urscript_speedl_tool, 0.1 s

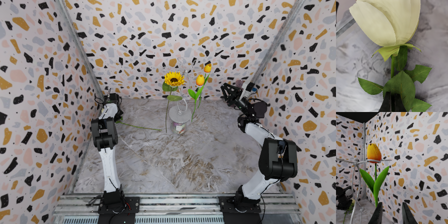R 309 487 590, -68 -37 63, 69 -2 73, 28. L -362 870 659, -33 89 30, 63 -3 78, 4. Camera 885, 2 76 65, 100 -3 0

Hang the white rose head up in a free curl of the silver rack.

speedl(in_tool([0.000, 0.000, 0.000, 0.00, 0.00, 0.00]), a=5) # right
rq_move(182) # right
speedl(in_tool([0.031, 0.010, -0.052, -0.02, 0.03, -0.01]), a=5) # left
rq_move(254) # left
